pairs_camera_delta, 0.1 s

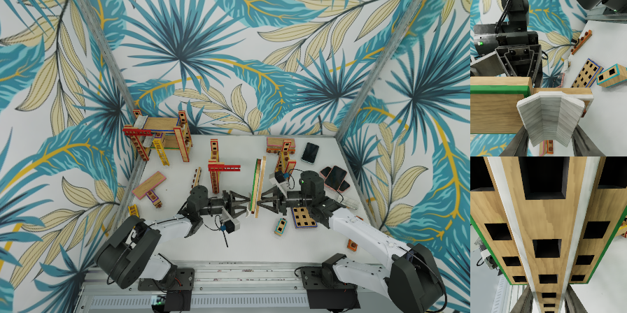R 94 158 737, -97 7 23, 17 -48 86, 31. L 42 181 759, 99 -3 13, -4 87 50, 43. Camera 896, 2 -62 -78

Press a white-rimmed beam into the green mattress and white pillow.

R: position x=-7 y=-6 z=-12 rotation rx=+3.3 ry=-2.8 rz=+0.0 grip=-31 | L: position x=+7 y=+8 z=-13 rotation rx=+0.7 ry=+3.4 rz=+3.0 grip=-43
